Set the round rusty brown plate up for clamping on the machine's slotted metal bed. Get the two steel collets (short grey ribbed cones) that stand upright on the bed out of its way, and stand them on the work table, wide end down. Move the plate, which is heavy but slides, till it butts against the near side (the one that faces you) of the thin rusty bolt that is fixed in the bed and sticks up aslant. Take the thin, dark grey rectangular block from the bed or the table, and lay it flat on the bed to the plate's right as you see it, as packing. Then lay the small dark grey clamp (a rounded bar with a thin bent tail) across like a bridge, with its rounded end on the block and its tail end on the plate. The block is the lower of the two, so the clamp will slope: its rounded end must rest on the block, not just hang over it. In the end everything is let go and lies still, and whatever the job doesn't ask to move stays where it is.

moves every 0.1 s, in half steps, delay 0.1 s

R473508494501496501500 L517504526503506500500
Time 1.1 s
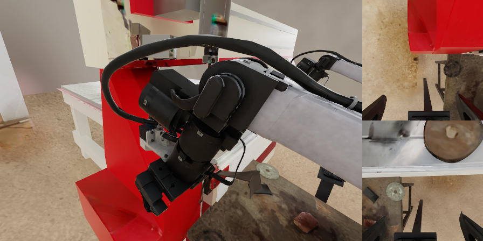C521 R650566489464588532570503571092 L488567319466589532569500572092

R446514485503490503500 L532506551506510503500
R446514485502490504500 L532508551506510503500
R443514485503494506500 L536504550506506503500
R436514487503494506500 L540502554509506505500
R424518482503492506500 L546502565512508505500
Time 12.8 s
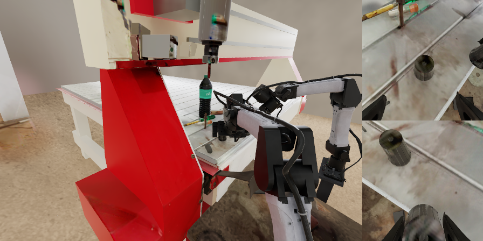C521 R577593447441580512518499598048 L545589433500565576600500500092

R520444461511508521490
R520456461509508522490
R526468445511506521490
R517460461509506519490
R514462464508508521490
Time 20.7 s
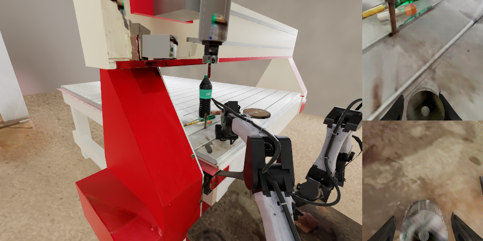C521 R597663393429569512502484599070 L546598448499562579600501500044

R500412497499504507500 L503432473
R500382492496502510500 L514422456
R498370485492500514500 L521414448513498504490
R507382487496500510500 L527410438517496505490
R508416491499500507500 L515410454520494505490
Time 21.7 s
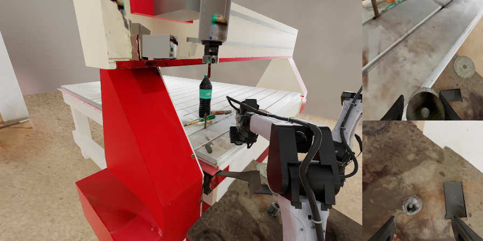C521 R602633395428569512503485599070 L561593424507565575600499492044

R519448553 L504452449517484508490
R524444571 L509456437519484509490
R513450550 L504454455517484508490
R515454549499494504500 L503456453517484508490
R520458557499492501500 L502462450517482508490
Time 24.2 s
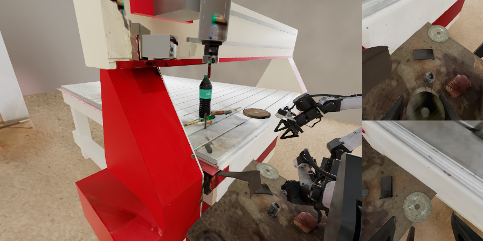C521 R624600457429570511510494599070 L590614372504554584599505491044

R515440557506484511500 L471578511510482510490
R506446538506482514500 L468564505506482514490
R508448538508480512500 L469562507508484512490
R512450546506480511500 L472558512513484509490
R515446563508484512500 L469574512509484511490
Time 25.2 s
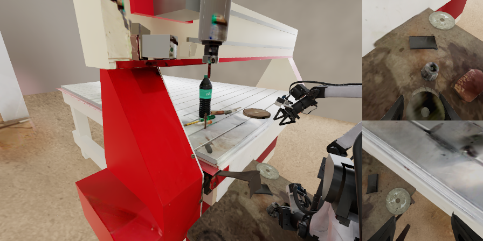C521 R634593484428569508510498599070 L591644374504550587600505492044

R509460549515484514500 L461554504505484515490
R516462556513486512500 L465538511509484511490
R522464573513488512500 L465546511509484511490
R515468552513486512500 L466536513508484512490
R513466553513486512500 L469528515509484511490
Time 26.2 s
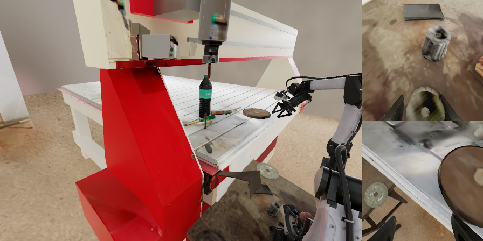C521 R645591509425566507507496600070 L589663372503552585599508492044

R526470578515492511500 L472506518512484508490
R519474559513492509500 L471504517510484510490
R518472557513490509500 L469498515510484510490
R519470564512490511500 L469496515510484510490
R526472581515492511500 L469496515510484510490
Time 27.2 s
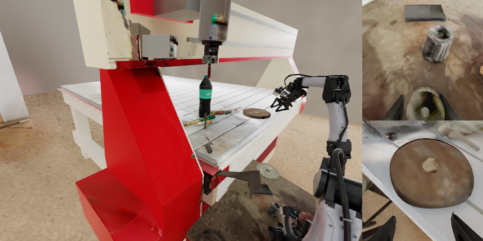C521 R655591536424564507505495600070 L589665374500549587599509494044

R509482541509494508500 L476498505503490506490
R501486528507496507500 L482500502502492504490
R495490520503496506500 L487500499
R492492514500496506500 L496500499
R491496513500496506500
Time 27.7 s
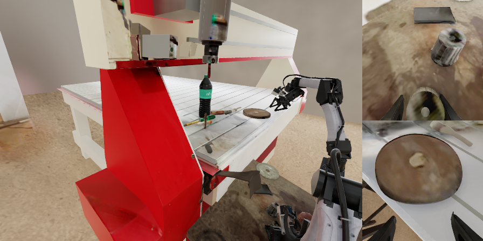C521 R656592542424564506505497600070 L585664375495547588599512499044

R489496512499496504500
R489496512499498504500
R489496512499498504500
R489492506
R490488505
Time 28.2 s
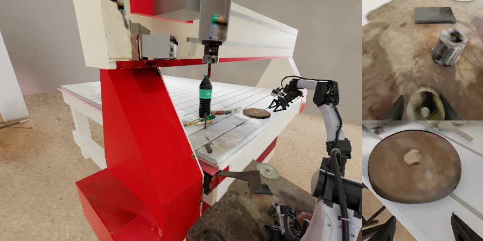C521 R656595544424565503505500600070 L585664375495547588599512499044

R490484502
R490484502
R489486500
R489486500
R490488499
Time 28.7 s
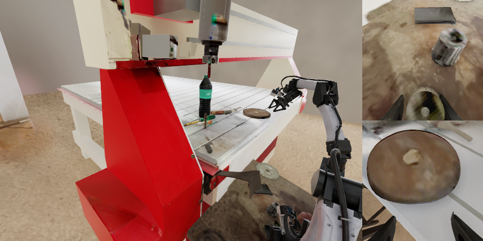C521 R656594545424565504504499600070 L585664375495547588599512499044

R490490499
R493494499
R496496499
hold
hold
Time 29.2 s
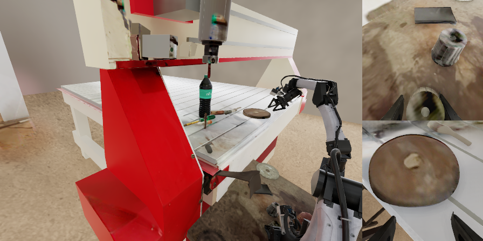C521 R655593545423563504504499600070 L585664375495547588599512499044

hold
hold
L501500499500502500524
L501500499500502500524
L504496501501500499515
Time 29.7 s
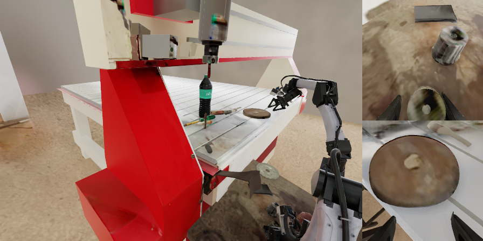C521 R655593545422563504504499600070 L585665374494549587599513499066

L506494505
L506494505
L506494505
R500510497500496500484 L507466496
R501520493500492500484 L506438484
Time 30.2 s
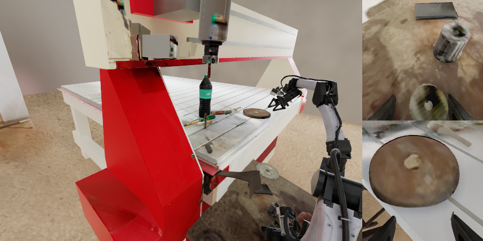C521 R655593544422563503504499600063 L584665374494549587599514499066

R500522494500490500492 L505434486
R500528494500490500484 L511424483505500494500
R498530496501490499484 L506428473
R500528494503492500492 L506416470503496494500
R500532494501494499492 L511406480504494487500
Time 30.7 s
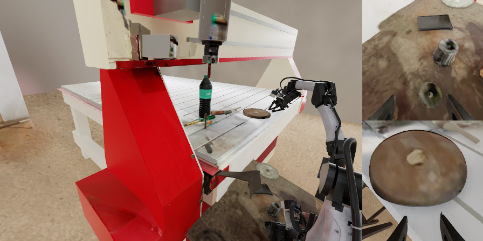C521 R655597543423563499499500600040 L585650370495550586599514498066

R500534494500496500492 L509414484501494484500
R500528497 L508424488502494483500
R500524497 L510440490501494484500
R500514497 L511460491501496487500
R503516497 L514464497501496487500
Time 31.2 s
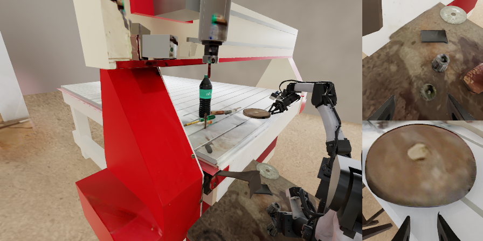C521 R654601543421561498498501600033 L585637367495552585600509501066

R506516497503498494500 L515464498502498489500
R507516496501498493500 L518462501504498487500
R507516496501498493500 L520462502504498487500
R507516496501498493500 L519466504502500489500
R507516496503498491500 L517468502502500489500
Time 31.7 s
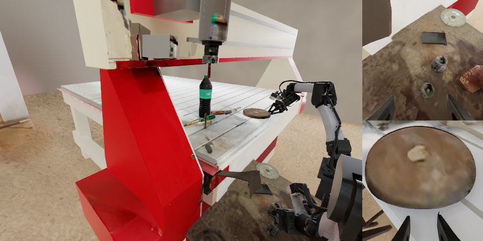C521 R654601543420560498498501600033 L585633366494554584600506503066

R508514497503498491500 L520468502502500489500
R508516497501498490500 L520472502502500489500
R507514496500498492500 L520476502504502490500
R507514496500498492500 L519482504503502491500
R507514496500498492500 L517488502503502494500
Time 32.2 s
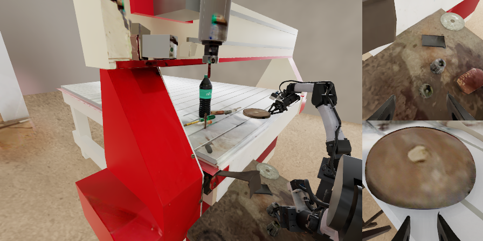C521 R654600543420560498497500600033 L585630366495554584600504504066

R508514497500498492500 L517488502503502494500
R507514496500498492500 L517488502503502494500
R507514498500498492500 L517488502503502494500
R508514497500500492500 L514490502503502494500
R507514498500500492500 L509494503
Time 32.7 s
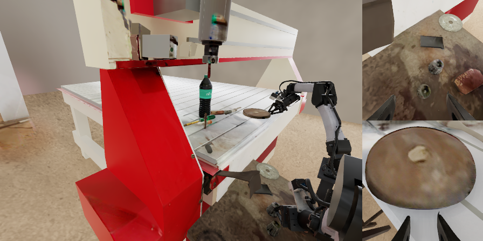C521 R654600543420560498497499600033 L587629366496553585600503503066

R508514497500500492500 L504496501
R508514497498500493500 L504496501
R507514496498500493500 L503496500
R508514497498500493500
R508514497497500492500
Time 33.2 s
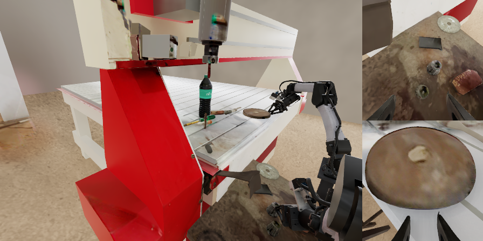C521 R654600543420560498497499600033 L587629366497553585600501503066

R508514497497500492500
R507514498498500493500
R503512500500498492518 L485476508
R500512500498496493518 L472450515497500500500
R499512501500496492510 L472446518
R496510502498496493520 L467438527
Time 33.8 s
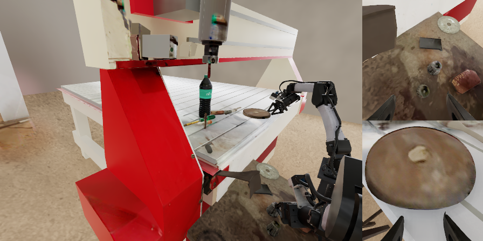C521 R654600543421561498496498600049 L585622367498553585600499503066

R494510503497498494520 L460444523496504504500
R493512504497498494509 L453438524497506506500
R495512506 L471450519500506503500
R490510505497496497520 L474452519499508504500
R487510505496496499520 L467454518493506507500
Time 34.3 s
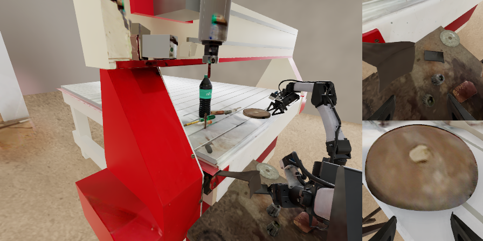C521 R653600543422563498495497600078 L579610371499554584600498502066

R483510503496496499510 L456438524495506506500
R487508505 L472448521500506503500
R482508502497496500500 L471452522500506503500
R476508499497494503500 L463458523495506506500
R470508497497492503500 L450442530495506506500
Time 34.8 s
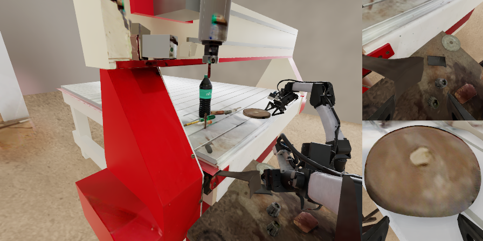C521 R652600543423563496493498600088 L572600375499556583600499502066

R472508498497492503500 L465452522499506504500
R464508494497490503500 L464458527500508503500
R457508490497488506500 L456466530496508504500
R451508488497488506500 L442460539496508504500
R457508490496488507500 L463476531497508506500
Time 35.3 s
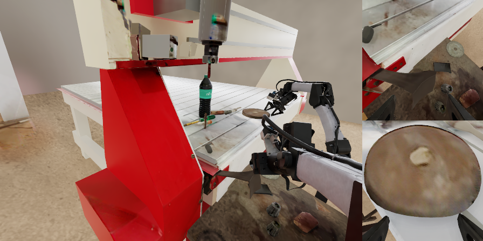C521 R649600542423564494491498600088 L561586381499555584600498503066

R453508486496488507500 L462496535493510507505
R450508486496486507500 L453510541489510506505
R449508485496486507500 L446508543489508506500
R443508482496482507500 L446510546492508506500
R438508478496480507500 L444514552493510504500
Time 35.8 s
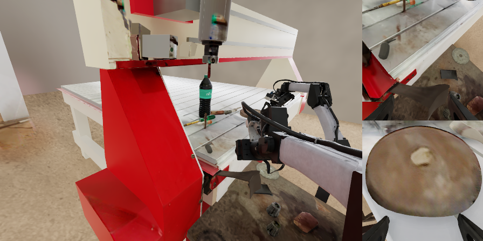C521 R644600540423563490485498599088 L552582388500555583600499501070

R444508481497482506500 L447522549492510503500
R443506479497480506500 L445530550492510503507
R441508478497480506500 L445530553493510504507
R447508481499482504500 L449532549493510504500
R445506477499482504500 L445534550494510503500
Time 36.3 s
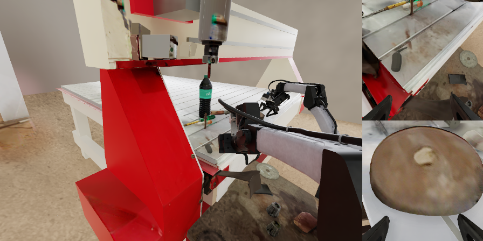C521 R636600537424562482476498597088 L540584398501557582600499500076

R442508474499482504500 L441534555494510503500
R445508474496484504500 L445532550496508502500
R442508468496482504500 L447536549494508503507
R438508464496480504500 L445536550496508502507
R432508459496480504500 L457532537497506503500
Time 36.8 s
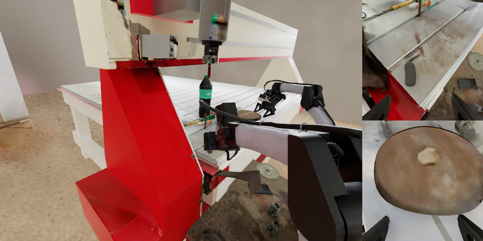C521 R629600533426562476468498595088 L529586408502557582600499498082

R429508456496480504500 L474532519496506502500
R445508465496484504500 L489524509496506502500
R452508469496486504500 L490520507496504502500
R458508472494488503500 L488522508
R461508472496488502500 L488524508
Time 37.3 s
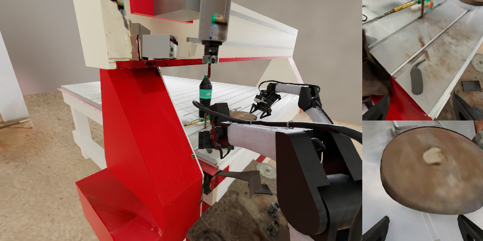C521 R621600527428562469459498591088 L528587410503557582600500496082

R462508473496490502500 L490524505
R462508473496490502500 L494516503
R467508474494490503500 L497506500
R469508474494490503500
R469508477496490504500
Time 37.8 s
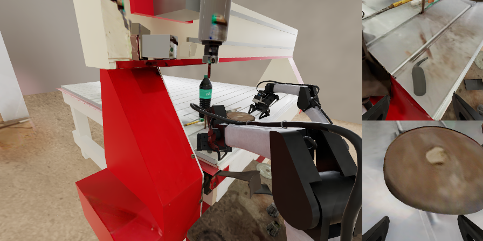C521 R617600524429562467456498590088 L526590410504559581600500495082

R468508476496490502500
R465508473496490502500
R469508477496492502500
R474508481496494502500
R481508485494496503500
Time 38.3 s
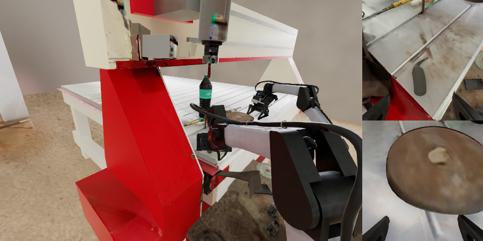C521 R615600522430562464453498588088 L526590410504559581600500495082

R483508486494496503500
R483508486496496502500
R484508488496496502500
R484508488496496502500
R484508488496496502500
R496500502497504500495 L499512513500498500495
R509494517496512499495 L500524527500496500495
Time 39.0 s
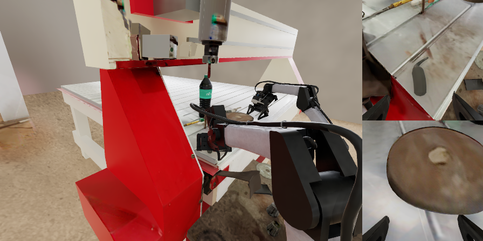C521 R614600522430561464454499589087 L526590410504559581600500495081

R510490534497522497491 L497532538500494500491
R509484552500532497491 L499536540500490500491
R498484561500538497491 L499528537500490500491
R494484565496544496491 L503522532500490500491
R491486565491546495491 L505516530501494501494
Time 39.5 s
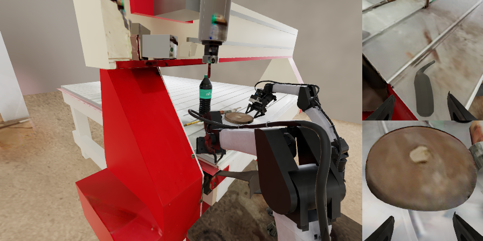C521 R611600530425562476466495594071 L524598417502560580600500498065

R488486563488548495491 L505512527
R478488556488552495491 L508506518
R468490552486556495491 L509500511
R456492536484556494491 L509496508
R447498525484556494491 L507496507
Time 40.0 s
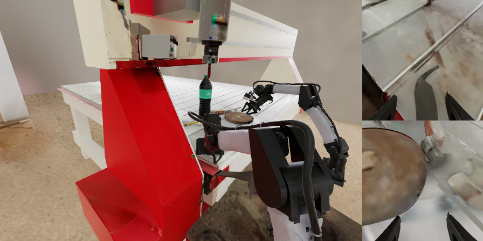C521 R605600544421562500495493600055 L524601420501560580600500499064

R452504510483546495491 L509496505
R463510501481538496491 L507498504
R481508496483524498491 L503498503501498499495
R493508493486516498491 L499498501501498499495
R498506493491510497491 L500500500500498500491
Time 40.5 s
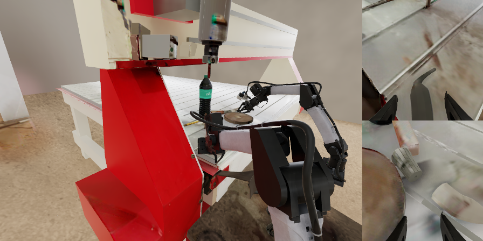C521 R598600546423563513514498599038 L525600421500559581600500500059

R500506494494506497491 L500502500500500500491
R500504497494506497491 L500502500500500500491
R500504500496506496491 L501500499500500500491
R501504501497504497491 L501502499500500500491
R503504503497504497491 L501502499500500500491
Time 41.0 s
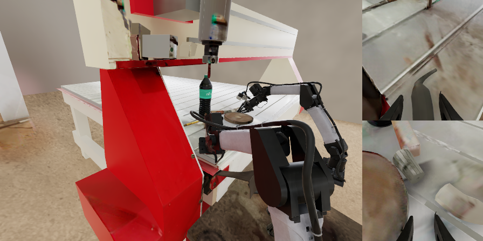C521 R598601545424563512516500599022 L525600421500559581600500500043

R506504503499502499491 L501502499500500500491
R506504503499502499491 L501504499499500499491
R506504503499502499493 L500504497499500499491
R504504504 L500502497499500499491
R507504504 L500504497497500500495
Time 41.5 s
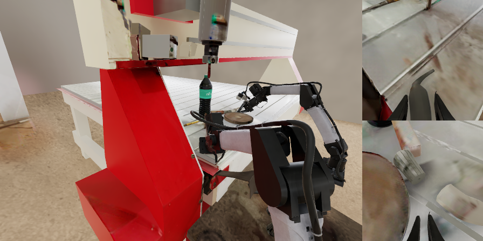C521 R597601545424564512516500599008 L525600421500558581600500500033

R507504504 L500502497499500501495
R504504504 L499502499500500500495
R504504504 L499502499500500500506
R500502494
R495502485499498499500
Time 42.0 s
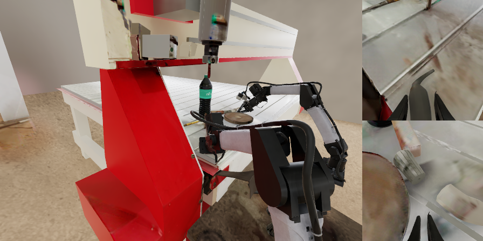C521 R597601545424564512516500599007 L525600421500558581600500500033

R494504478
R489504471499494499500
R483504460499494499500
R475504447499492501500
R468504435497492500500
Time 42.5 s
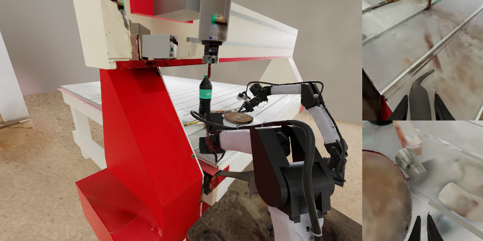C521 R598601543425565515517497598007 L525600421500558581600500500033

R463506428494492500500
R457506419492492503500
R450504407490488505500
R444506399486484506500
R442506397486484506500 L501504499
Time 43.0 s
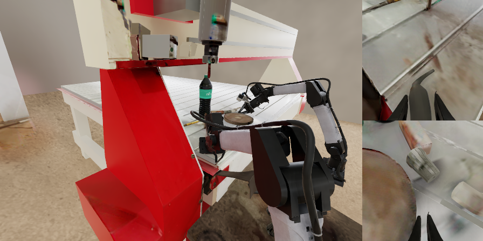C521 R596601537428566520521493598006 L525600421500558581600500500033

R444506399488484508500 L501504499
R447506399486484506500 L501504499
R448506400486484506500 L500502497
R450506399486484506500 L500504497
R457506414486484506500
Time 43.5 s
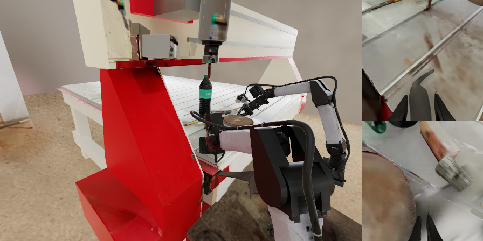C521 R590601527427566520521493598006 L525600421500558581600500500033

R459506418486484506500
R460506419486484506500
R460506419488484508500
R462506424486482506500
R463506425486482506500
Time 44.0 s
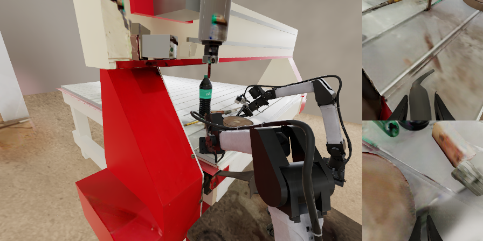C521 R588601521427565520521494597006 L525600421500558582600500500033

R465506429486482506500
R466506428487482505500
R465506426487482505500
R465506423488482508500
R466506425488482508500
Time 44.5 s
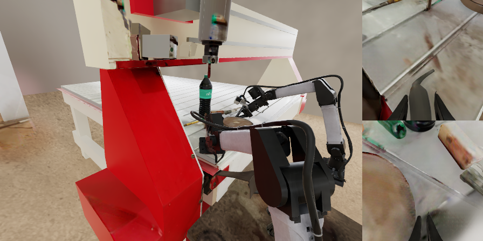C521 R586601518427566521522493597006 L525600421500558582600500500033

R469506430486482506500
R471506437486482506500
R474506440486480506500
R475506441486480506500
R472506442487480505500
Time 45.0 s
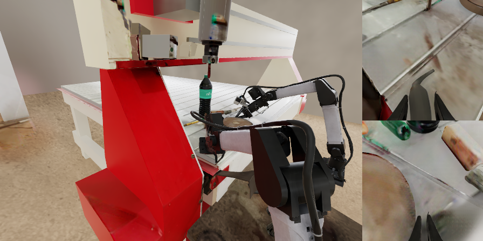C521 R586601517427565521522494597006 L525600421500558582600500500033

R472506442487480505500
R472504442486480506500
R472504442488480508500
R483498465489478506500
R495494485487476505500
R504486504488472508506
R508480524493470510506
R518480516498458511522
R526482505502450513519
R527480492505440515528
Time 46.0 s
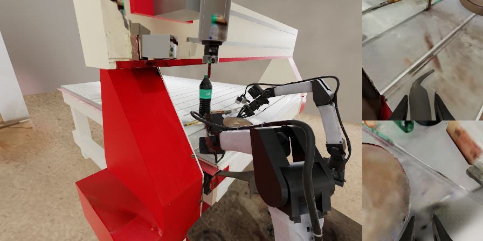C521 R591601519427569504508503600029 L525600421500558582600500500033

R523478484506434520519
R517480475509432522527
R516484471509434525519
R508488459509436525527
R504494449509436525519
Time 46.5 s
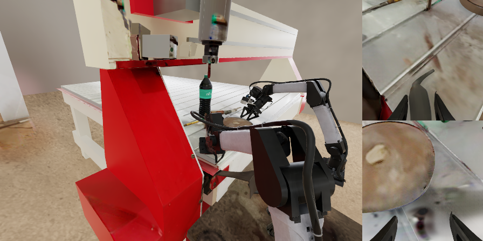C521 R599600513430567475472506596075 L525600421500558582600500500033

R495500452508442524516
R490508464508450524507
R485506481508466521500
R483506489506478517500
R473504488502486513500
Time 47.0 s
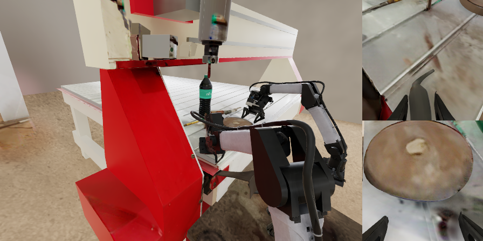C521 R602601507434563460449501586090 L525600421500558582600500500033

R464502486499486510500
R457502479500486508500
R451502473500486508500
R450502462500486508500
R447502457500488508500
